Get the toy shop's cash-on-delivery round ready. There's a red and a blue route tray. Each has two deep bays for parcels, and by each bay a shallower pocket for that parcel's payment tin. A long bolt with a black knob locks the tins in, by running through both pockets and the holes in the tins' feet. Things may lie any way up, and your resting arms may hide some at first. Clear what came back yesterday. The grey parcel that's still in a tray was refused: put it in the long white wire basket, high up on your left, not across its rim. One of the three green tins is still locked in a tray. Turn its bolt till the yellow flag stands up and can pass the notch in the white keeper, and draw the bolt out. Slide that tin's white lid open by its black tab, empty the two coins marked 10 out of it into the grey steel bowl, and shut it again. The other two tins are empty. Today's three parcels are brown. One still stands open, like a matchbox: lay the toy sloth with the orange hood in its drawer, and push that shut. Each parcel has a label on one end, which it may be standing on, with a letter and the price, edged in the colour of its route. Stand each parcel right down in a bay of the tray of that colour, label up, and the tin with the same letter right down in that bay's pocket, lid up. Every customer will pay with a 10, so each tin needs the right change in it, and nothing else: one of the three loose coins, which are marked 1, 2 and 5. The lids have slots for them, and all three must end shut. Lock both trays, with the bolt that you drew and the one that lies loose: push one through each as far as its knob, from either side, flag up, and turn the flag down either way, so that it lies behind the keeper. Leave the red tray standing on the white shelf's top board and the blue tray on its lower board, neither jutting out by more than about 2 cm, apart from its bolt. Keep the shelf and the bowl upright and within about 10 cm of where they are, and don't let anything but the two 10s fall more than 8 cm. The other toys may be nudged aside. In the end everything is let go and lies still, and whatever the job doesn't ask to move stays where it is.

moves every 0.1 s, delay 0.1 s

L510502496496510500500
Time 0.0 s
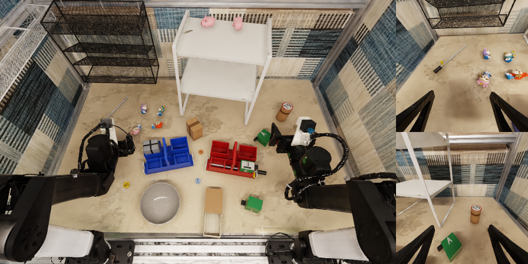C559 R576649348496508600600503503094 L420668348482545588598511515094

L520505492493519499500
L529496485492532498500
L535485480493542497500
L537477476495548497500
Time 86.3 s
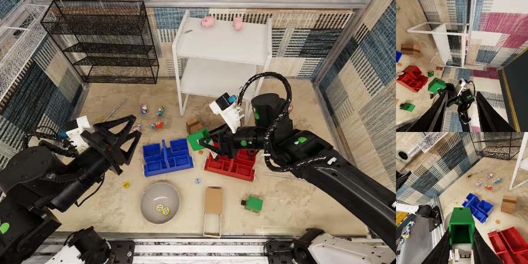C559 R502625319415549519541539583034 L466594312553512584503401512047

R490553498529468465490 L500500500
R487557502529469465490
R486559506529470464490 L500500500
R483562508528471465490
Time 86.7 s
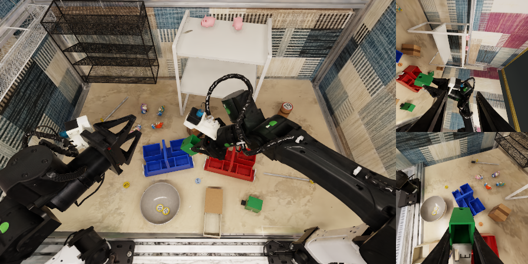C559 R495639321429569513519500598034 L466594312553512584503401512047

R480564510527472466490
R482560508521476472490
R484556506516481477490
R493541501508488485490
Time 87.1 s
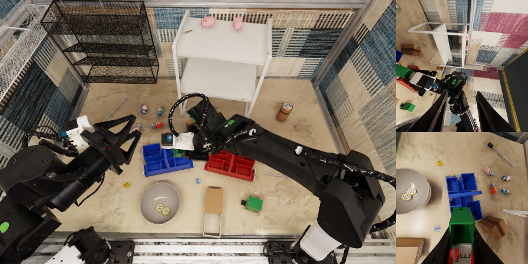C559 R486655324445582515492477597034 L466594312553512584503401512047

R497527497503493491490
R501514496500497495490
R502508496499498497490
R502508495498499497490
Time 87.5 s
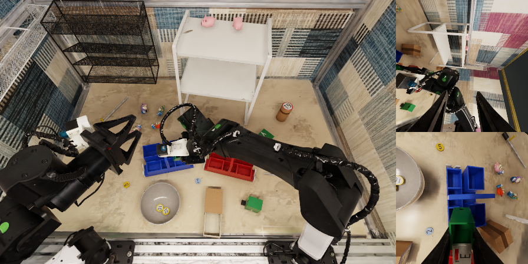C559 R484661325450585516484472595034 L466594312553512584503401512047

R503509494498499497490
R504510493497499497490
R504510493497499497490
R504510493497499497490
R504509493497499497490
R504508494497499497490
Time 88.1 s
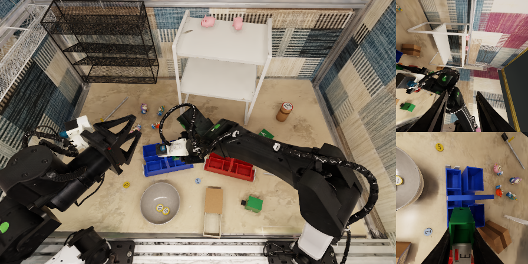C559 R484662325450585516483472594034 L466594312553512584503401512047

R504506495498500498490
R503505496
R502503497
R502503498
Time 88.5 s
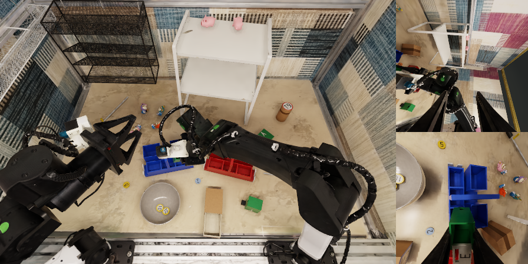C559 R485663324452586515482474595033 L466594312553512584503401512047

R502501499
hold
hold
R500498501
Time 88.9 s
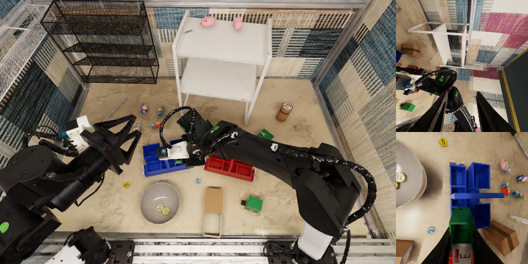C559 R485664323453587514482475595033 L466594312553512584503401512047

R499497501
R499497501
R499498501
R499498501
R499497501
R499497501
R499499502
R498500504502501501490
R498503504
R499507504503502501490
R501509502
R501509501501502499490
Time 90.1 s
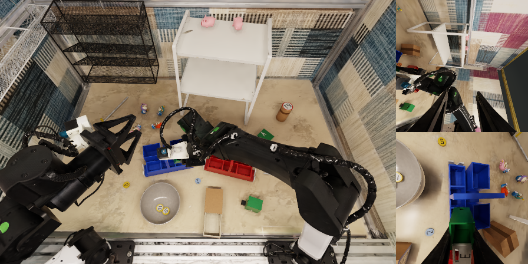C559 R485665324452586515482473595033 L466594312553512584503401512047

R499504502
R498501503
R498501502
R498501502
